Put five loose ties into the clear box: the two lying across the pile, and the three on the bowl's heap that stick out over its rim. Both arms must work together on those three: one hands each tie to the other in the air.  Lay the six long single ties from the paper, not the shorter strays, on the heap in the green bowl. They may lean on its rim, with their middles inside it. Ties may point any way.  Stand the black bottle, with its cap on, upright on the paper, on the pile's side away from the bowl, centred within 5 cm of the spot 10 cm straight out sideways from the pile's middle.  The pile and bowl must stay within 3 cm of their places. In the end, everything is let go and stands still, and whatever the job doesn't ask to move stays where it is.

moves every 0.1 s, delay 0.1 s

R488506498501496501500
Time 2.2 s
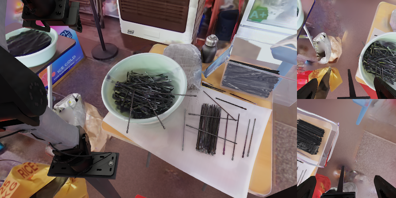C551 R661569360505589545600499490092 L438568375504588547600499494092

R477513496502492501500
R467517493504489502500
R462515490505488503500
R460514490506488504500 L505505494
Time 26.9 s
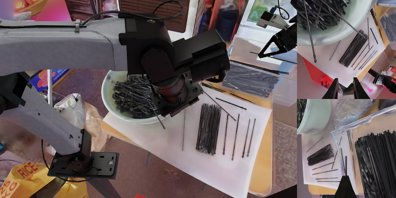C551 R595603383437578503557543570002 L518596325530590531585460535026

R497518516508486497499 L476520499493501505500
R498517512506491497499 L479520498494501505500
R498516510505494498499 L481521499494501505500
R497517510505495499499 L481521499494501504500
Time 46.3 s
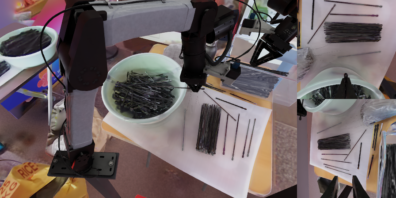C551 R581598366448583481536541583024 L534606347519598495469501405003

R456489484490498512500 L516485505527492498498
R457489484490498512505 L512485506528490499498
R457489483490498512505 L511484508529489498498
R457489482489498511500 L511485510529489498498
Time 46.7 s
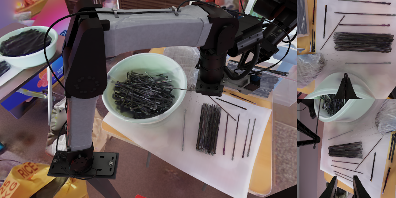C551 R568598362441576472532554578027 L545606343522596519471525408003

R457488482489498511500 L511486511530488498498
R457488482489498511500 L512488512530488498498
R458488482489498511500 L513491512530488499498
R470488485491499508500 L505493514522490500498
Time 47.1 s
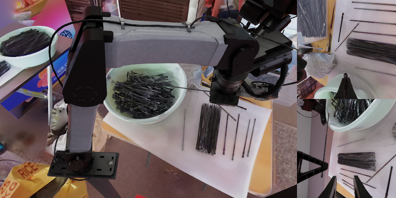C551 R557598358436568465526563573028 L552604341524586545477550416003

R473488486491499508505 L506489515522491499498
R474488487492498508505 L508483516521491497498
R472489486493498508500 L511483512521492497498
R478491488494497506500 L509482511516494496498
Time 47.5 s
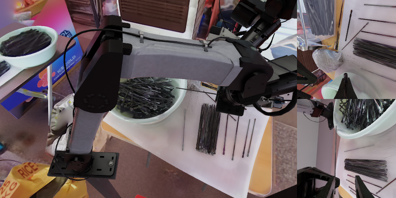C551 R551597355433563461524569569032 L555605341520578559479562424003

R481490488494498506500 L508479512515494495498
R483491490495498506500 L507477512514494495498
R483491489495498505500 L508479510514495495498
R484493487495497504500 L507482509513495496498
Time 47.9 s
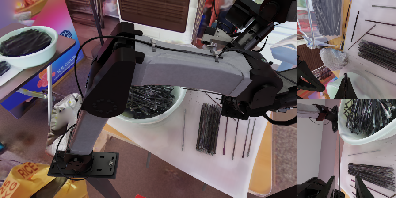C551 R546596354430558458521572566032 L558605341519570569481571432003

R484494489495497504500 L507482509512496496498
R484493490496497505500 L507481510512495496498
R484491491497497506500 L506481509512496496498
R486490491498497505500 L504481509510496496498
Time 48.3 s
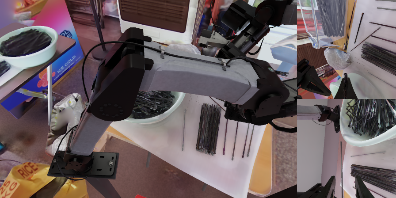C551 R543597352430556456520575563032 L560605341518565574482576438003

R489491492498497504500 L502482509508496496498
R491492493499498504500 L501482510506497496498
R492492494499498504500 L501483509505497496498
R493492492499497503500 L500484509505497497498
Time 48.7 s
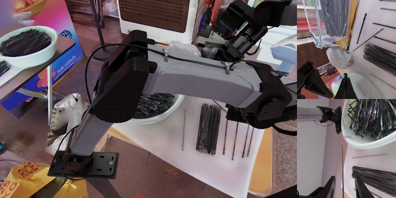C551 R542597352429555456519576563032 L561605341518562576483578440003

R494492491498497503500 L500484509505497497498
R495493493499498503500 L499486508504498497498
R496495496 L498491506503498499498
R498497499 L498494504
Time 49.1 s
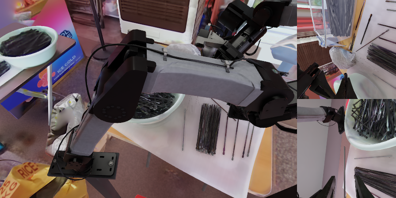C551 R540596350429553454516577562032 L562602342518559578486581442003

R499498500 L499495503
L499498501
hold
hold
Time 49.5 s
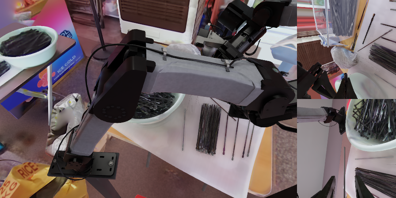C551 R540595350428552453515577562032 L561601342518558580486582444003

hold
hold
R495503496
R490507492
R490511488
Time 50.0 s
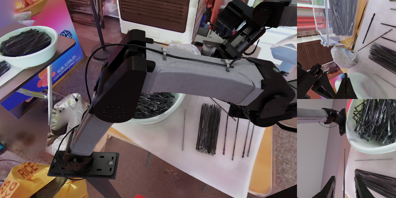C551 R538595351427551454513576563032 L561601342518558580487582444003

R495513487497501496500
R498510491498501496500
R499508494499502497500
R498509495500502497500
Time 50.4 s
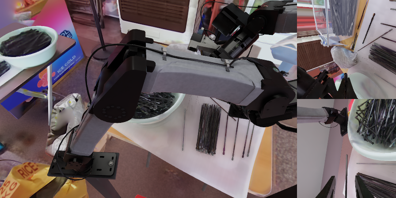C551 R534597347428550453513577563032 L561601342518558580487582444003

R499510494499502496500
R499508494499501497500
R499509495500501497500
R501509496500502497500
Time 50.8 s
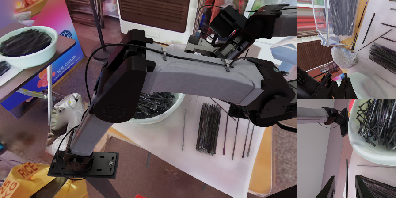C551 R532598346427550453512577562032 L561601342518558580487582444003

R503509497500502496500
R505507498500502496500
R505504500500501497500
R505504500501501497500
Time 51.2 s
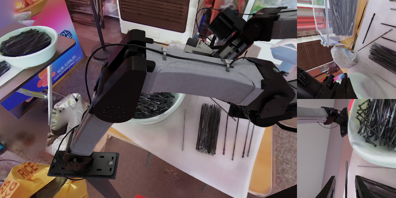C551 R531599345427550453513577562032 L561601342518558580487582444003

R505504500501501497500
R505503500
R504502499500501498468
R503499500501500500468
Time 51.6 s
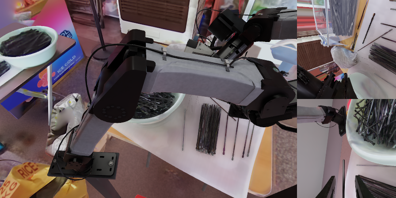C551 R532601345428551453515577562032 L561601342518558580487582444003

R502497500501500500490
R502498501
R501498501
R501498500
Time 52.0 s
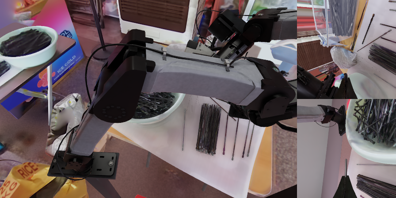C551 R532601345429552453516577561002 L562601342518558579487581443003

R501498500
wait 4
L499499500500500500524
L499499499500500500524
L499499499500500500515
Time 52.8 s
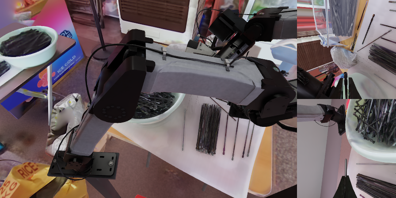C551 R532601344429553453516576563002 L562601342518558579487581443018

hold
R509500508500502499499 L499496492
R519498516503503497499 L498493485
R528496523506503497499 L502494483498497495500
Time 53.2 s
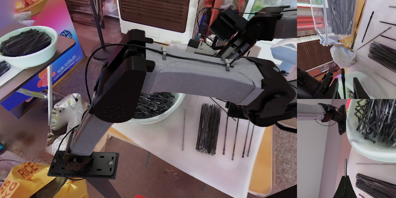C551 R533600344429553453515576564002 L561601342517559579485581443026

R532492531510504498499 L507496481496494490500
R532490533512503499499 L509505485493490487507
R531489532513502499499 L511515488491487486507
R529488533514502499499 L513525489489486487508
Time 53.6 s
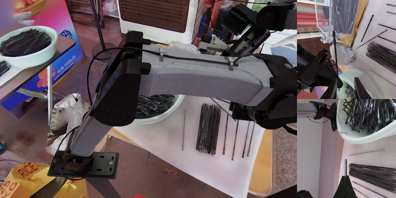C551 R545600351432560459523572566002 L560597338516560579494580441031

R529488533514502499499 L514529488488486486505
R530488533514502499499 L514531488487486485507
R531489533514502498499 L514531488487486485505
R531490533514502498499 L514531488486486485507
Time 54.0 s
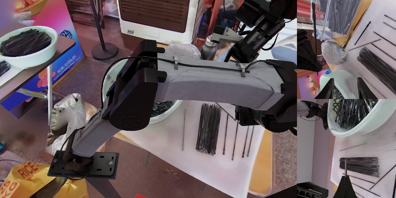C551 R556599360433566466528564572002 L563602336513564576514574434040

R531491533514502498499 L513531489486485486505
R532491533514502498499 L513532490486485486507
R533492533514502497499 L513532491486485486500
R533493533514502497499 L512533491486485487506
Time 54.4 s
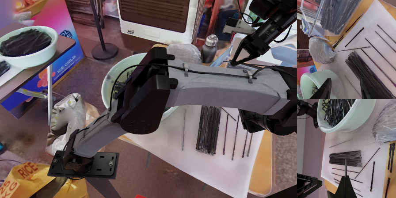C551 R567598368435572475532555577002 L566608334513570570533564430049

R533493532514502497499 L513532490486485486500
R534494532513503496499 L514532491486485486507
R534495532514503496499 L514532492486484486505
R534497532515503495499 L514532494486484486507
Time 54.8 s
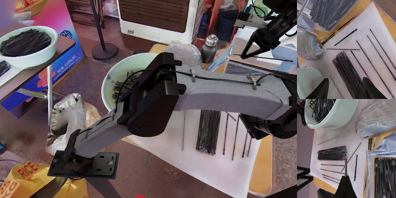C551 R578598377438577485536545582002 L569615331514576564550550430058

R535499531516504494499 L513532495486484486505
R533505531515503495499 L512532496486484487506
R534513527511503495499 L511533496486484488500
R525528519508503494499 L510536495486484488507
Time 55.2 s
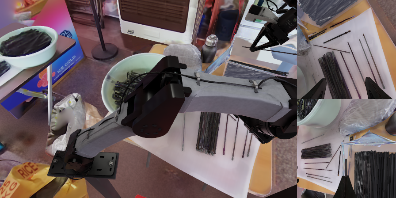C551 R588598386441581500540529587002 L573620329517580558567534434066

R516536512507503494499 L509536495487485489505
R508529504504503495499 L504532496489488494500
R505523502502503497499 L500534497490490497505
R502518502502502498499 L500534498491491497505
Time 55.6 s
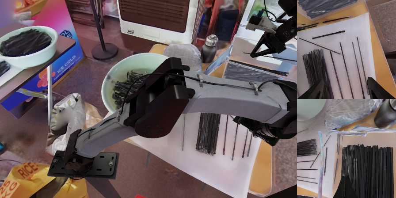C551 R593607390445583507543521588002 L577623328522582553578518440071

R501518502 L500533499492492497500
R501517501500502499499 L498532499492492499500
R501513502 L497528499493494501500
R501511501 L498528499493494500500
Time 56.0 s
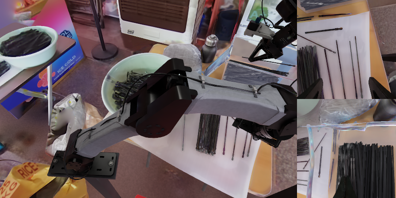C551 R594613390446584510544518588002 L578627327523584550583509445076

R500509502 L500529500493494499500
R499509502 L500530500493494499500
R499510502 L498532499493494500500
R500511502 L497533499493494500500
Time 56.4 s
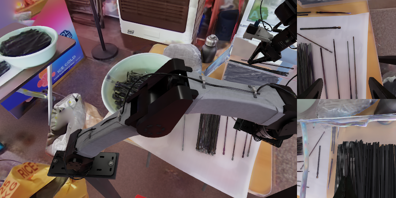C551 R594616390447584510544518588002 L580628327526584547587502450076

R500509502 L496531499494495502500
R500507502 L495528500495497503500
R499505502 L495525501496498504500
R499505502 L495524501497499504500
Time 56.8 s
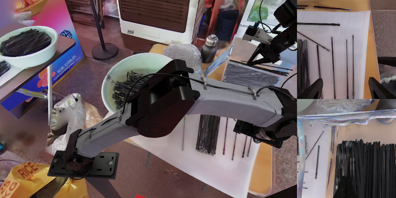C551 R594617390447584510544517588002 L581630326526585546588498453076

R500505502 L495524501497499504500
R500505502 L495524501497499504500
R500505501 L495521501498499504500
R500504501 L496513500498499503500
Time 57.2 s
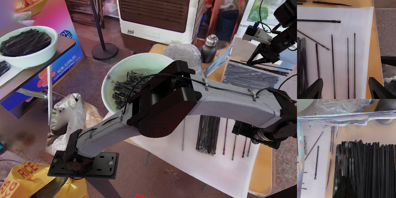C551 R594617390446584511544517588002 L580634326524586545589499454076

R500504501 L499504500
R500504501
R500504501 L500498500
R500504501 L500498501
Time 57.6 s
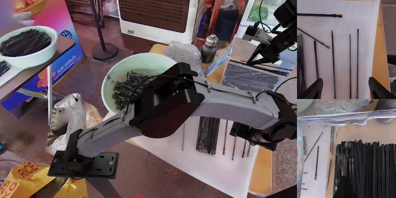C551 R594617390446584511545517588002 L579637326522587543589500455076

R500503501 L500498500
R499503500 L500498500
R499503500 L500498500
L501498500
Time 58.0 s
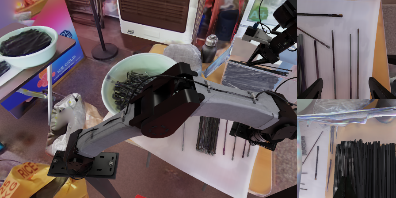C551 R594618390447584510545518587002 L579637326522587543589500455076

L501498500
L501498500
L502498500
L502498500
L502498500
L502498500
L502498500
L501498500
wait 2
